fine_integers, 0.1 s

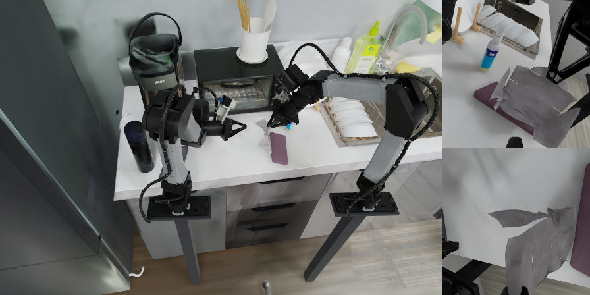R 252 -13 144, 10 50 -86, -6 -86 -51, 8. L 263 84 126, 23 -95 -20, -86 -30 42, 0. Camera -481 180 902, 64 -1 -77, -2 -100 0
25218,-1334,14448,-26034,1124,-1068,846,26300,8400,12565,17000,-8065,9655,0

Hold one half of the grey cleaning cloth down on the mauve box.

25342,-63,14885,-24630,1087,-1243,404,25174,8348,11657,16048,-10053,9655,0
